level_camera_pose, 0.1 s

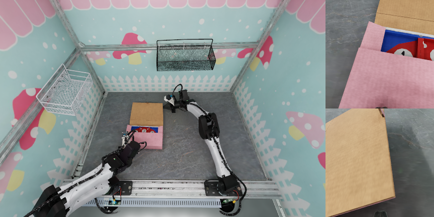R 0 837 630, -93 36 5, 6 1 100, 0. L -212 795 328, -14 59 80, 99 1 16, 0. Camera 881, -1 80 59, 100 1 0
R500709407407536505506501600000 L447699332486559580599501516000

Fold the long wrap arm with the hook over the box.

R499708408406534504504501600000 L447698333487557581599500516000
